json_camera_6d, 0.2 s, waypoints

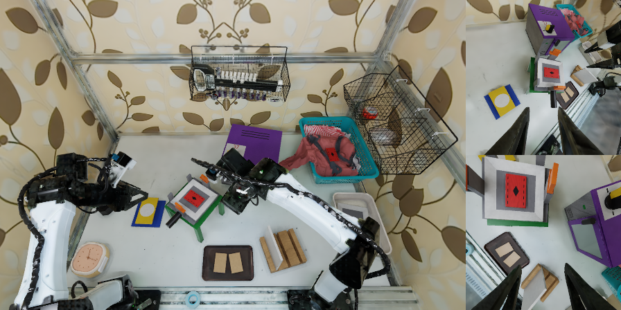R 4 134 767, -24 34 91, 54 -73 42, 60. L -273 113 717, 62 10 78, 75 22 -63, 40. Camera 907, -1 -63 -78
{"right": {"position": [0.004, 0.134, 0.767], "rotation": [-0.805, -0.593, 0.011, 0.542, -0.728, 0.420], "gripper": 0.060}, "left": {"position": [-0.273, 0.113, 0.717], "rotation": [0.231, -0.971, -0.058, 0.748, 0.216, -0.628], "gripper": 0.040}}

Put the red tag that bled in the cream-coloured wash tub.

{"right": {"position": [-0.063, 0.126, 0.768], "rotation": [-0.758, -0.649, 0.060, 0.595, -0.650, 0.472], "gripper": 0.060}, "left": {"position": [-0.273, 0.113, 0.717], "rotation": [0.231, -0.971, -0.059, 0.747, 0.216, -0.628], "gripper": 0.040}}
